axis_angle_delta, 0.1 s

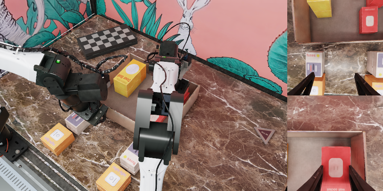R 483 -81 77, 48 1 -88, 3 -100 0, 52. L 215 61 124, 37 1 -93, 1 -100 -1, 83. Camera -98 -377 813, 52 39 -76, 60 -80 0

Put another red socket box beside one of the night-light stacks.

right position: -0.3 0.0 1.6; rotation: -0.92 0.38 -0.04 0.4; gripper: 4.4
left position: 0.0 0.0 0.0; rotation: -0.54 0.40 0.74 0.1; gripper: 8.3
